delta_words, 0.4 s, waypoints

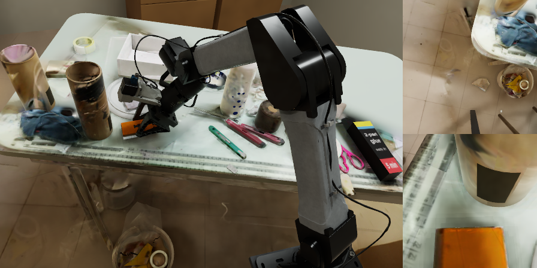R -92 530 463, -69 69 -22, -27 4 96, 49. L -414 240 270, -9 88 46, 98 -1 22, 92. Camera 555, 9 76 65, 99 -11 0

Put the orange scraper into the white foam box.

R left 2 up 36 away 6 tipaway 3 tipleft 4 close 13 L right 0 tipaway 0
